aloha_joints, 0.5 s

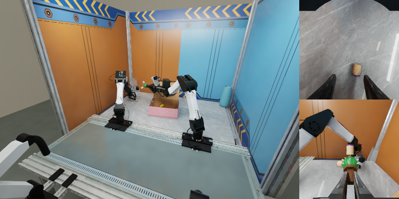R joints 47 116 72 47 -33 -7, 320 172 242, 18 98 5, 97 -19 17, 14. L joints 23 131 102 -57 37 95, 453 393 39, 29 -53 -80, -94 -33 -11, 58. Camera -828 -270 634, 86 33 -39, 36 -93 0
[0.407, 2.295, 1.776, -0.989, 0.648, 1.659, 0.62, 0.816, 2.019, 1.250, 0.829, -0.568, -0.129, 0.15]

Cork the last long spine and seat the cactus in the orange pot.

[0.406, 2.339, 1.746, -1.004, 0.658, 1.645, 0.62, 0.816, 2.019, 1.250, 0.829, -0.568, -0.129, 0.00]
